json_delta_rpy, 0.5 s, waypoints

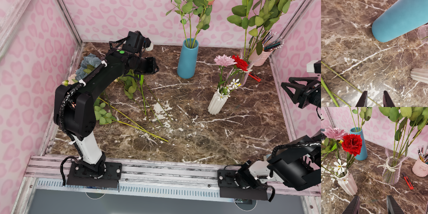R 281 -390 317, 75 54 -38, 58 -82 -2, 37. L 414 88 184, 41 -50 -77, -23 -87 44, 21. Camera -122 28 871, 46 3 -89, 6 -100 0

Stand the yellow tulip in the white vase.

{"right": {"position": {"x": 0.1, "y": -0.1, "z": 0.2}}, "left": {"position": {"x": 30.8, "y": 83.5, "z": -44.9}, "rotation": {"roll": 28.5, "pitch": 20.3, "yaw": 24.0}, "grip": 0.24}}
